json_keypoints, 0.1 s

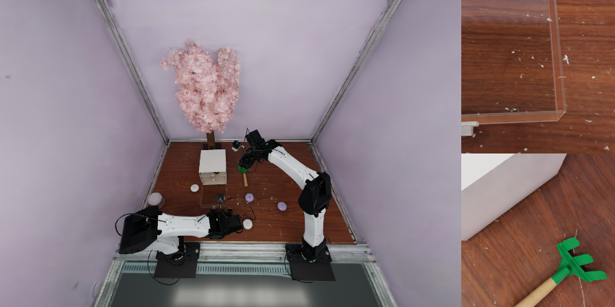R 407 -8 190, 34 39 -85, 82 -56 7, 54. L 173 103 76, 72 0 -69, 1 -100 1, 55. Camera -116 50 876, 64 2 -77, 1 -100 -1
{"right": {"points": [365.3, -54.9, 293.0, 376.1, 12.7, 187.7, 437.0, -29.1, 193.1]}, "left": {"points": [86.6, 103.5, 158.7, 173.7, 65.7, 76.1, 172.8, 141.1, 75.1]}}

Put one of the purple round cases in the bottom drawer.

{"right": {"points": [355.4, -96.6, 318.0, 359.4, -35.1, 208.8, 423.1, -70.2, 215.8]}, "left": {"points": [103.7, 83.1, 177.5, 179.2, 47.0, 83.4, 183.0, 123.2, 88.2]}}
